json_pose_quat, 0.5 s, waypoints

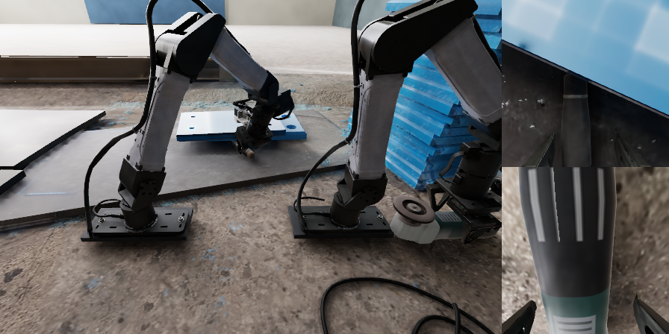R -26 -464 24, 0 -10 -100, -100 -2 0, 91. L 322 -18 23, 40 23 -89, 51 -86 1, 55. Camera -420 2 427, 84 -3 -54, -3 -100 2
{"right": {"position": [-0.026, -0.464, 0.024], "rotation": [0.035, 0.712, -0.701, 0.034], "gripper": 0.091}, "left": {"position": [0.322, -0.018, 0.023], "rotation": [0.058, -0.936, -0.261, -0.231], "gripper": 0.055}}

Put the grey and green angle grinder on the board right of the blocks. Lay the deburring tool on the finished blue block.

{"right": {"position": [-0.021, -0.453, 0.009], "rotation": [0.013, 0.719, -0.694, 0.017], "gripper": 0.049}, "left": {"position": [0.322, -0.006, 0.017], "rotation": [0.071, -0.936, -0.260, -0.225], "gripper": 0.017}}
